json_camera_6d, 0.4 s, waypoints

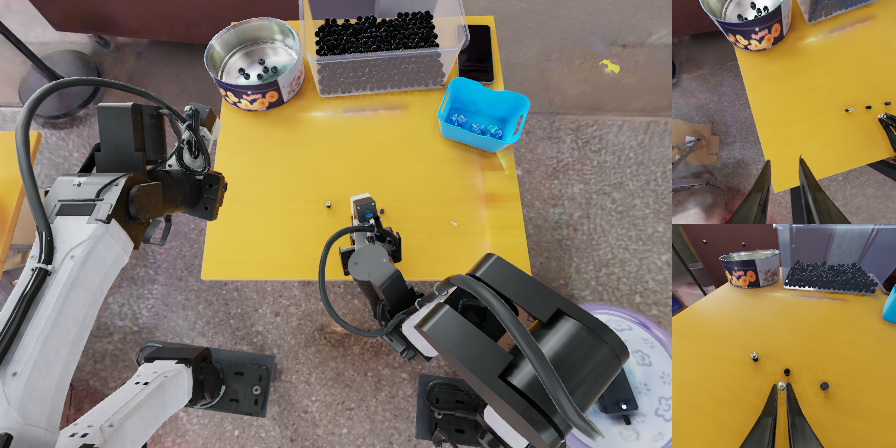R 39 -5 717, -22 -68 70, 97 -25 6, 7. L -191 -61 625, 18 -17 97, 95 27 -13, 26. Camera 713, -4 -33 -94
{"right": {"position": [0.039, -0.005, 0.717], "rotation": [-0.136, -0.684, -0.716, 0.966, -0.251, 0.056], "gripper": 0.007}, "left": {"position": [-0.191, -0.061, 0.625], "rotation": [0.239, -0.948, -0.209, 0.955, 0.269, -0.129], "gripper": 0.026}}

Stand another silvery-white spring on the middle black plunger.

{"right": {"position": [0.040, -0.013, 0.718], "rotation": [-0.129, -0.678, -0.724, 0.972, -0.233, 0.045], "gripper": 0.003}, "left": {"position": [-0.191, -0.061, 0.625], "rotation": [0.238, -0.948, -0.210, 0.955, 0.268, -0.128], "gripper": 0.026}}
